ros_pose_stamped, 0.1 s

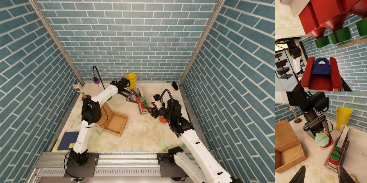R 283 -150 246, 67 64 -38, 65 -75 -10, 57. L 379 -74 171, -34 -88 -34, 82 -45 34, 47. Camera -58 -60 801, 64 -1 -77, -1 -100 1
right_pose: {position: {x: 0.2826, y: -0.1497, z: 0.2459}, orientation: {x: -0.787, y: -0.266, z: -0.506, w: 0.234}}
right_gripper: {position: 0.0573}
left_pose: {position: {x: 0.3787, y: -0.0738, z: 0.1713}, orientation: {x: 0.751, y: 0.330, z: -0.403, w: 0.406}}
left_gripper: {position: 0.0467}

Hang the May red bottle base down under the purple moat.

right_pose: {position: {x: 0.2773, y: -0.1551, z: 0.2449}, orientation: {x: -0.858, y: -0.151, z: -0.439, w: 0.221}}
right_gripper: {position: 0.0562}
left_gripper: {position: 0.0357}
